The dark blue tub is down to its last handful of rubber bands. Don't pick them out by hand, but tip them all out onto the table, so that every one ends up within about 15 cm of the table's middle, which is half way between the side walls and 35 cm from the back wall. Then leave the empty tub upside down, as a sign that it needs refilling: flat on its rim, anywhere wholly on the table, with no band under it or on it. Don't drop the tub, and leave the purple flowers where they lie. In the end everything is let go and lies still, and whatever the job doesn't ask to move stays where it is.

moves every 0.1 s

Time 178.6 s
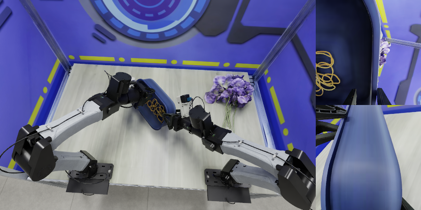C560 R513678344433541562574545550068 L497665361573549548539413530027

R501501500506497494490 L479486485501502506514
R501501499510494490490 L475490482500504513514
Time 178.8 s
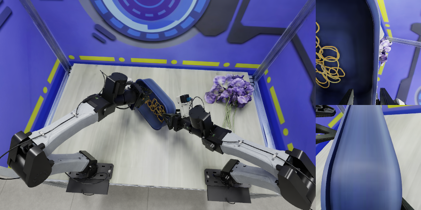C560 R513678344433541562574542552068 L492666357570555545544417533038

R500501499511494489490 L475481486503505513507
R500502499513493487490 L476461491509506512514
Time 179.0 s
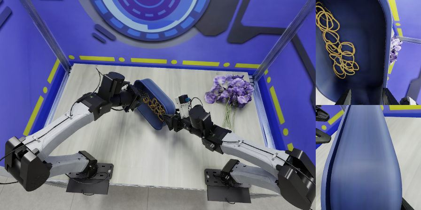C560 R513678344433541562574535557068 L488665354566561543552421533044

R500502500515492486490 L473460490510507515514
R501502500513493487490 L478468493509506512507
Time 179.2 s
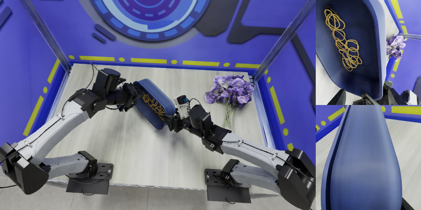C560 R513678344433541562574527562068 L483660352563565541559425529054

R500502500514492486490 L475468496510506514514
R500502500516492485490 L469471494508507518514
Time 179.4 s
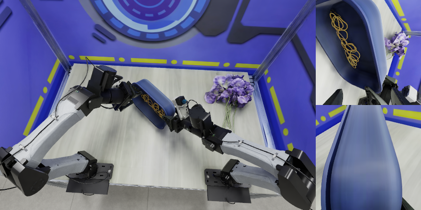C560 R513678344433541562573518566068 L479656349560570540566429526064

R500502500513493487490 L475475499508505514507
R500503500514493486490 L474474503510506515514
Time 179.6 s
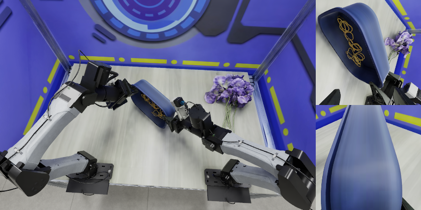C560 R513678344433542562571509570068 L475652348557572540571433521071

R499503499515492485490 L467479500508506520514
R499503499512493487490 L474482503507504516506
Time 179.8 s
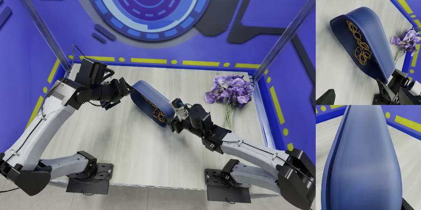C560 R513678344434542562569500573068 L470649347551576540577439517081

R499503499513492486490 L471483506508505517511
R499503499515491485490 L464486505506505520511
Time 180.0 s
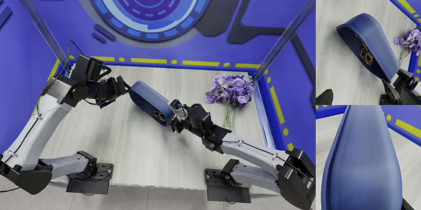C560 R513677344434541563566492575068 L466647347546579540582445514088

R499504499512493487490 L470488506505504517506
R499505498512493486490 L468488509507506517500
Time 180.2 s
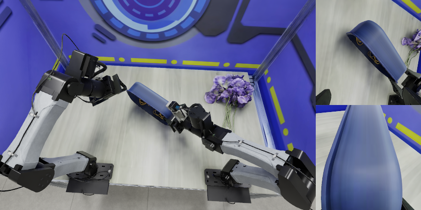C560 R513677344434541563562483577068 L461645348541581541587451510091

R499505498513492486490 L462491508505506519500
R499505498512493487490 L464492508504505517500
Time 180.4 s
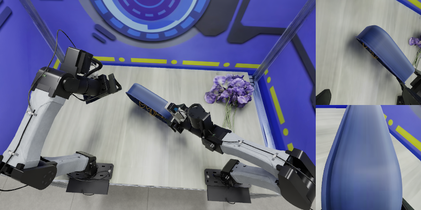C560 R513677344434541563558475577068 L455644349535584541590458508091

R499505499512493487490 L463492510505506518500
R499505499512493486490 L459494510504507518500
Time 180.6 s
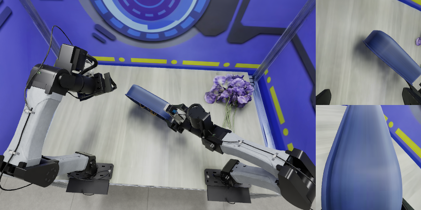C560 R513677344434541563554467578068 L449643350530585542593465505091

R499505498512493486490 L456495510504507519500
R499505498512492486490 L456496511504507518500
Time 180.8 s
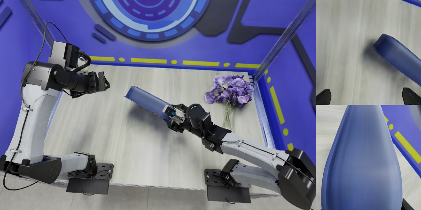C560 R513677344435541563549459577068 L442643352524587544596472502091

R499505498512492486490 L455498511504508518500
R499506498512492486490 L453499511503507518500
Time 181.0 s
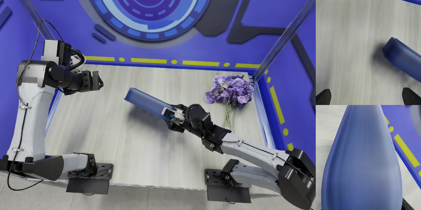C560 R513677344435541563543452576068 L435642354519587545598479499091

R499506498508494489490 L467499507501506514500
R499505498508494489490 L468500507501506513500
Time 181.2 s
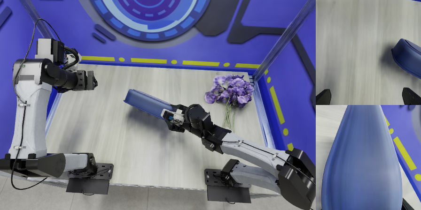C560 R513677344435541563538446575068 L430643356514588546599486497091

R499504498508495490490 L467501508501505512500
R499503498509495490490 L465501509501505512500
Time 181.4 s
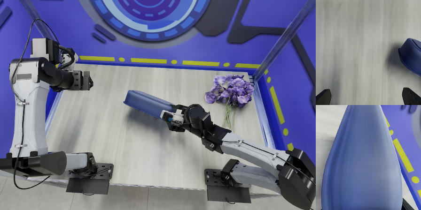C560 R513677344435542564534441573068 L425643356511588546599491495091

R499503498508495490490 L470501509501505511500
R500503498506496492490 L477499508501504508500
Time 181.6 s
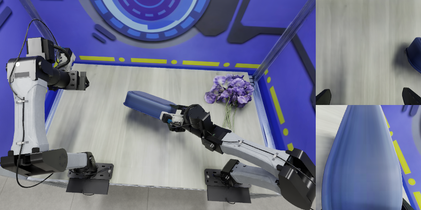C560 R513676345435541564530437572068 L420644358508588546600495492091

R499500498509494489490 L486498506501502506500
R500497498512492486490 L492497505501501504500
